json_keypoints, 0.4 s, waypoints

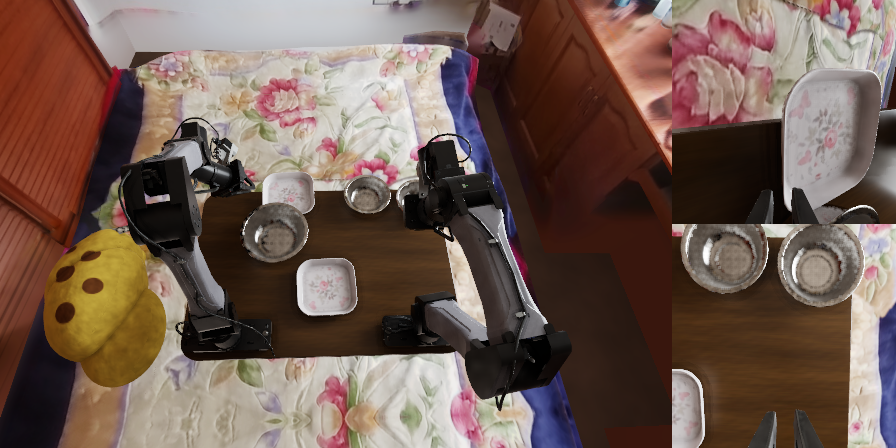R 198 -206 202, 38 -1 -93, 0 -100 1, 13. L 379 204 65, 25 -52 -82, 6 -83 55, 13. Camera -195 -5 890, 48 -2 -87, -3 -100 1
{"right": {"points": [152.8, -205.2, 313.5, 197.8, -189.8, 202.1, 197.8, -222.9, 202.4]}, "left": {"points": [349.8, 266.1, 163.4, 380.3, 190.0, 74.2, 378.4, 217.5, 56.2]}}

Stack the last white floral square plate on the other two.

{"right": {"points": [152.7, -205.2, 313.3, 197.6, -190.0, 201.9, 197.6, -222.9, 202.3]}, "left": {"points": [365.2, 237.3, 121.0, 395.0, 157.1, 34.2, 392.8, 192.5, 11.0]}}
